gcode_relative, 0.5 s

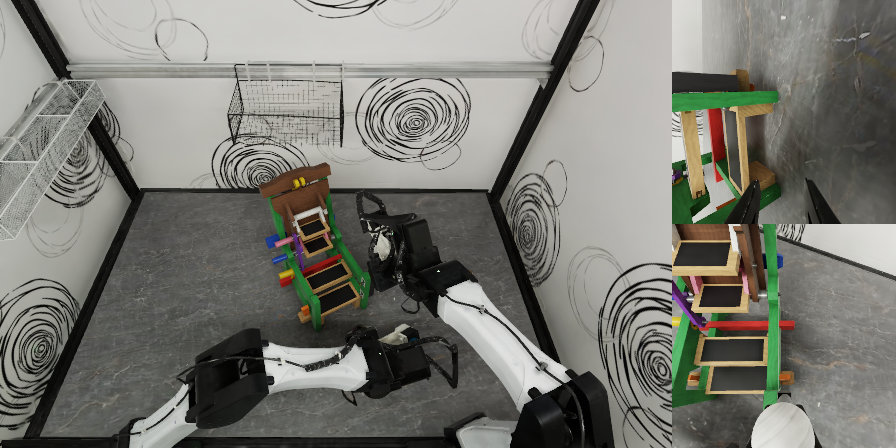R 345 -150 204, 64 33 -70, 46 -89 1, 12. L 243 -119 59, 77 9 -63, -59 -28 -76, 33. Camera -125 -53 897, 64 -1 -77, -1 -100 1

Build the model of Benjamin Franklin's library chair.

T1 G91 G1 X0.2 Y0.1 Z1.5 A0.0 B0.0 C0.0 S39.6
T2 G91 G1 X-31.3 Y46.7 Z36.6 A-15.9 B6.5 C2.4 S33.8
